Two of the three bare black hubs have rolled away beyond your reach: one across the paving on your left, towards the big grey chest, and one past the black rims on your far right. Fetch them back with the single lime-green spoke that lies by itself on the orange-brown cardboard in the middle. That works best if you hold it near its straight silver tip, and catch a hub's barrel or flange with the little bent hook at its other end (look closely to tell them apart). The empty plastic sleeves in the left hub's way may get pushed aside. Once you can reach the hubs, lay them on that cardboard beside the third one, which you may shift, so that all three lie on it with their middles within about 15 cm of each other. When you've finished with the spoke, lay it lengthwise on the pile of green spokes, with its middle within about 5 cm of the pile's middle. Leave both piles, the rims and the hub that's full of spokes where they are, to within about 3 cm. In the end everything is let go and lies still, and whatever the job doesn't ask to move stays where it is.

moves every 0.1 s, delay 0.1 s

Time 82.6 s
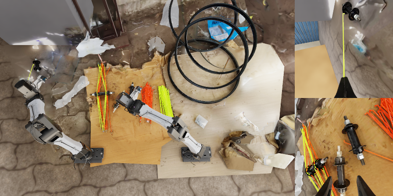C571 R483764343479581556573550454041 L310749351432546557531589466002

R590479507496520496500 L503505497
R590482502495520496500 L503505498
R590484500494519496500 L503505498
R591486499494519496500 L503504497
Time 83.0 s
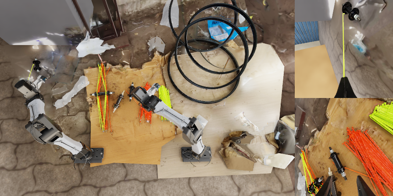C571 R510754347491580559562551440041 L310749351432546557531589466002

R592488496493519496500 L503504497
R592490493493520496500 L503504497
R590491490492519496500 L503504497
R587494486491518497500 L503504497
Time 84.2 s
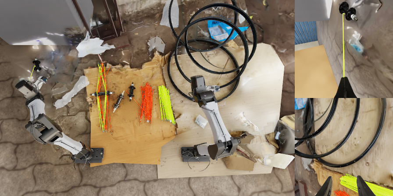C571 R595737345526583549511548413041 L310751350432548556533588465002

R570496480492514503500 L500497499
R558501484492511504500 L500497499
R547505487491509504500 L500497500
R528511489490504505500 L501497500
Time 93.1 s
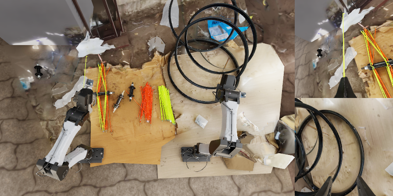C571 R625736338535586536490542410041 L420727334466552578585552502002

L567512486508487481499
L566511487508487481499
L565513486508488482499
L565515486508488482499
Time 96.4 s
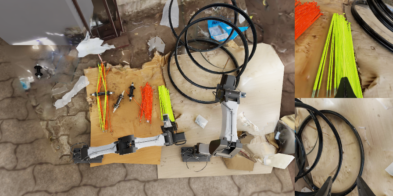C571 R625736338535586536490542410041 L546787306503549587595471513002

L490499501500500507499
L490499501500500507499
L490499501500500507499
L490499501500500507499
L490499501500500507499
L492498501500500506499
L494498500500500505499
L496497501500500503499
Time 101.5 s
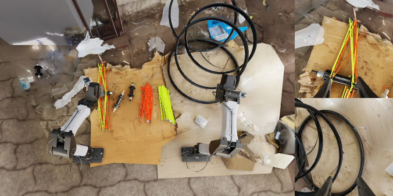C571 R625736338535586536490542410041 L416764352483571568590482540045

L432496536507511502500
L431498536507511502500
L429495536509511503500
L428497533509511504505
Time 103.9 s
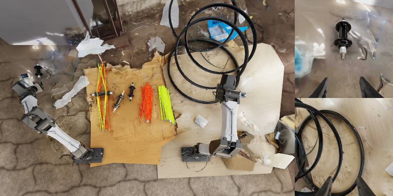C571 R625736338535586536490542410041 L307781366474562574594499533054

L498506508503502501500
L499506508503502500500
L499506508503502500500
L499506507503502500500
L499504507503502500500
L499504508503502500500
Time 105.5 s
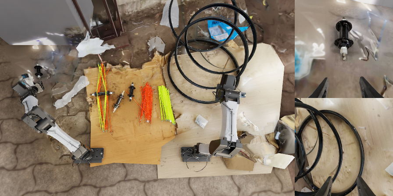C571 R625736338535586536490542410041 L307783367474561575594499533054

L501498504
L501499503
L502500502
L502500502
L502500503
L502500502
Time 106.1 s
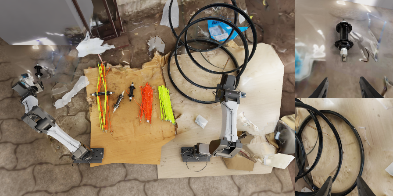C571 R625736338535586536490542410041 L306782367474560575594500533054

L502500502
L502500502
L502500502
L502500502
L502506505499500498500
L501513508497499497500
L496518513497498497500
L494523517496498497500
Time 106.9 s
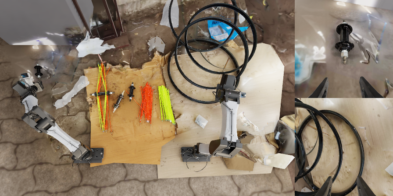C571 R625736338535586536490542410041 L305783369474560576595500532054

L495525520496498497500
L495526521496497497500
L496524518497497497500
L496522515497497497500
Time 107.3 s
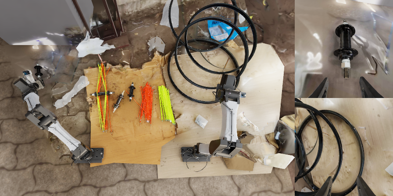C571 R625736338535586536490542410041 L302789378474560576595500532054

L497519511497497497500
L498517508497497497500
L500513504497497497496
L501511503497498497500
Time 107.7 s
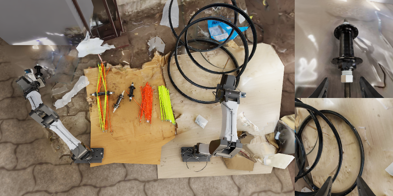C571 R625736338535586536490542410041 L301793381474561575594500533053

L501504502499499498500
L500498501501501499500
hold
hold
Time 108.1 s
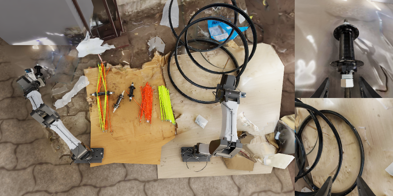C571 R625736338535586536490542410041 L301793382475560576595499532050

L502499500
hold
hold
hold
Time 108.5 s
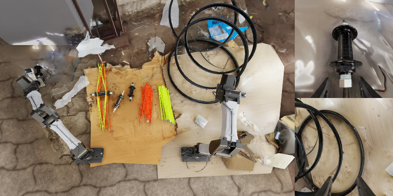C571 R625736338535586536490542410041 L301793382475560576595499532050

L501500500500500500460
L501500500500500500460
L500500499500500500468
L500500499500499500484
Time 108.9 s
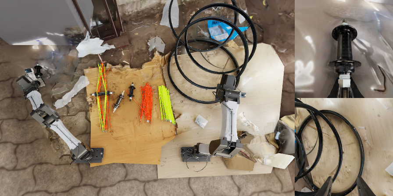C571 R625736338535586536490542410041 L301793383476560576595499532016

L500500499500500500484
L500500499500500500484
L498486499503500502490
L497472501506501505490
L501464494506502504490
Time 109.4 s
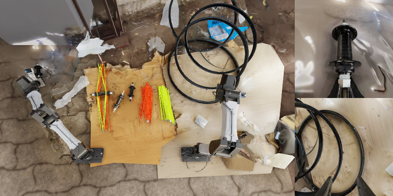C571 R625736338535586536490542410041 L301793383475559577595499531016

L505457488506503503490
L512445482505503503490
L514433480506504505490
L527419484508505508490
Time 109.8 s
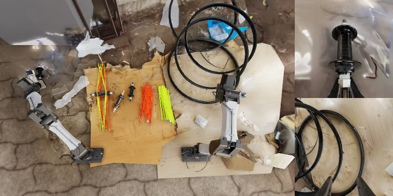C571 R625736338535586536490542410041 L307792376480563575595495530016

L539406490511508510490
L551398495513510512490
L557394499515511513490
L568401502516513513490
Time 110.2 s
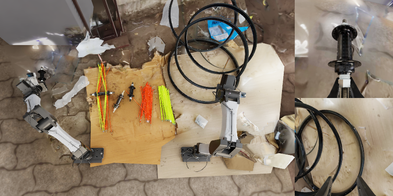C571 R625736338535586536490542410041 L321777367483563575596495526016

L575410500515514511490
L578422495514513509490
L577430490513512507490
L574438485512509507490
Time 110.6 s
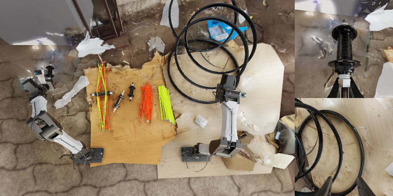C571 R625736338535586536490542410041 L347762364492559580599497513016

L571443481511507507490
L572454476508506505490
L572463471505505504490
L573471468505506502490
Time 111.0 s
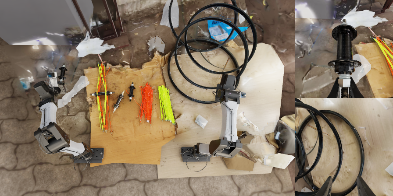C571 R625736338535586536490542410041 L372753355500557582600499501016

L574477466504506501490
L573482466505507501490
L572484467506507501490
L570489466506507500490
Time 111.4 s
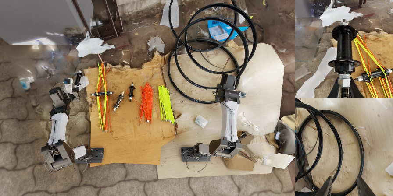C571 R625736338535586536490542410041 L399752343510559580599498489016

L568492466506506500490
L566495467506506500490
L564497468507505500490
L562496471510504498490
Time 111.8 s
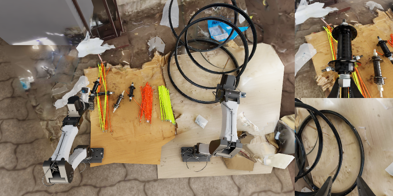C571 R625736338535586536490542410041 L425755330523559577596498473016

L561495474512503497490
L560502475510502497490
L559508476508501497490
L553510478508500496490
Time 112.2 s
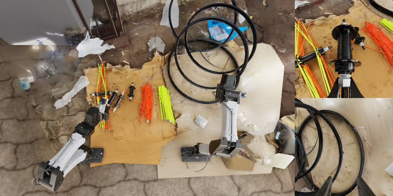C571 R625736338535586536490542410041 L449763315535561571590499457016

L548510480508498496490
L538505487508496495490
L533498493509495494490
L522490502510493492490
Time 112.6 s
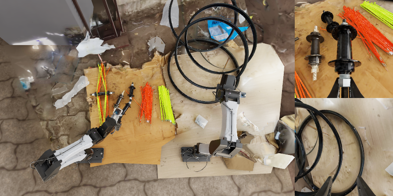C571 R625736338535586536490542410041 L465774303539565565585502448016

L515486507510492492490
L506485508508493493490
L502486506505496495490
L500486506505497496490
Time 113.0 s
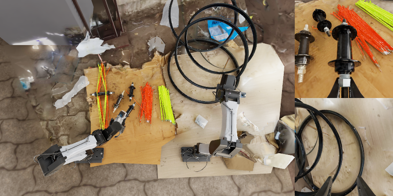C571 R625736338535586536490542410041 L468775302538564566586501449016

L500486507505496496490
L500485507505497496490
L500485507505496496490
L500485507505497495490
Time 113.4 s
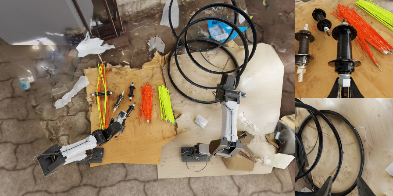C571 R625736338535586536490542410041 L468776302538565566586502449016

L501484507505497495490
L501484508506497495490
L502484507506497495490
L502484507506497495490
L501484507506497495490
L501483508506497495490
L501484508506496495490
L501484507506497495490
L507482512506498493490
L512480516507498491490
L517484522507498491490
L519487528508498491490
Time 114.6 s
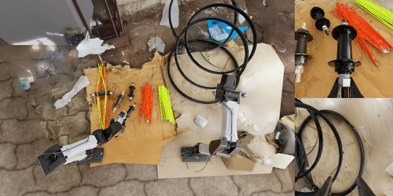C571 R625736338535586536490542410041 L469777302539566565585501448016

L520490532508497491490
L522491534510497490490
L516498528509497491490
L510505521509498493490
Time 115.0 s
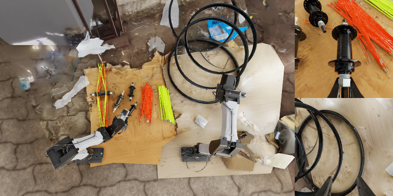C571 R625736338535586536490542410041 L471786307537568563586500449016

L507502518509498493490
L506501516509498493490
L505498514509498494490
L502500511507498495490
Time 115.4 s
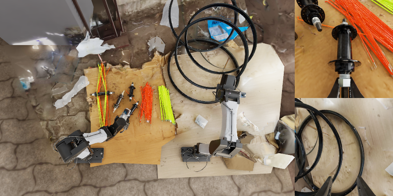C571 R625736338535586536490542410041 L474790309540565565586499449016

L499501508506498497490
L497502506504498498490
L495502505503498499490
L494501504503498500490
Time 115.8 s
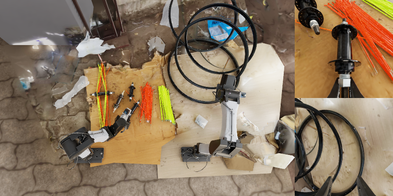C571 R625736338535586536490542410041 L475792311542561567586497449016

L493499505503496501504
L492497506503495502500
L492497505503495502517
L492497505503495502517
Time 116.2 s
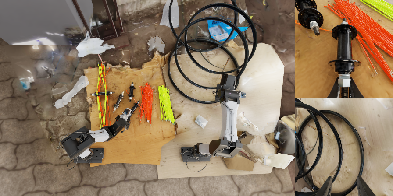C571 R625736338535586536490542410041 L475792311542561568586497449020

L492497505503495502512
L493497505502496502500
L493497504502496502500
L494498504502496502500
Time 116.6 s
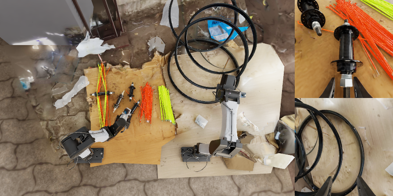C571 R625736338535586536490542410041 L475792311541561568587498450032

L494497504502496502500
L494497504502496502500
L494497504502496502500
L495497504502497501500
L495497504502497501500
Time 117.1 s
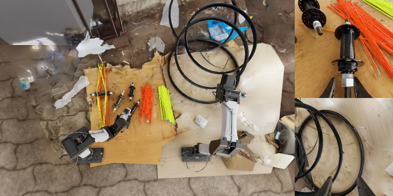C571 R625736338535586536490542410041 L474792311540561569587499451032

L495497504502497501500
L496497503502497501500
L496497504502497501500
L496497504502497501500
L495497504502497501500
L496497504502497501500
L496497503502497501500
L496497504502497501500
L492497501501496503500
L489496499501496504500
L485492496501495504500
L483487495502494504500
L483477492502494503500
L483473489502495503500
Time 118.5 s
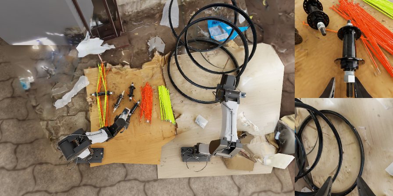C571 R625736338535586536490542410041 L473788310538561570588500452032

L480463488501495502500
L477455489501495501500
L471455485499498502500
L468457482497502503500
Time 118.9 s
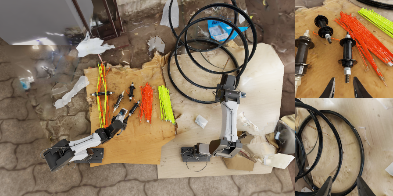C571 R625736338535586536490542410041 L470772307540556572588498452032

L464468481495502505500
L461479483495501507500
L468491487495501508500
L474497489496501507500
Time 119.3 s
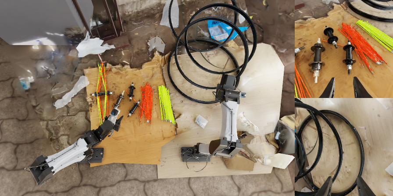C571 R625736338535586536490542410041 L461760303543556571587496451032

L483503495497499506500
L488504499500497505500
L492502502501497503500
L493500503502497502500
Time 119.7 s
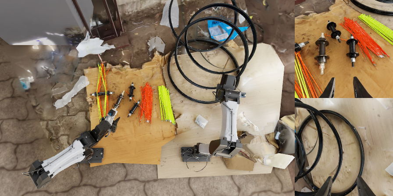C571 R625736338535586536490542410041 L458761302541560569587497451032

L493499503502497502500
L493499503502497502500
L493499503502497502500
L493499503502497502500
L493499503502497502500
L494499502502497502500
L495499501
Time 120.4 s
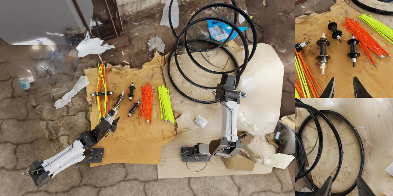C571 R625736338535586536490542410042 L457761302539560570588499452032

L496499501
L498500500
hold
hold
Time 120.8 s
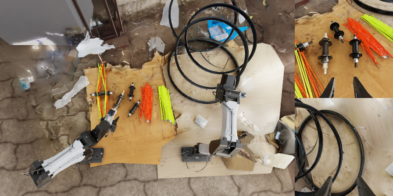C571 R625736338535586536490542410042 L457760303538559571589500453032

hold
hold
hold
hold
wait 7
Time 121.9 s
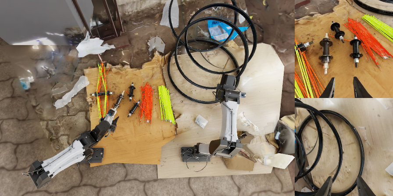C571 R625736338535586536490542410042 L456760302537559571589500454032

done
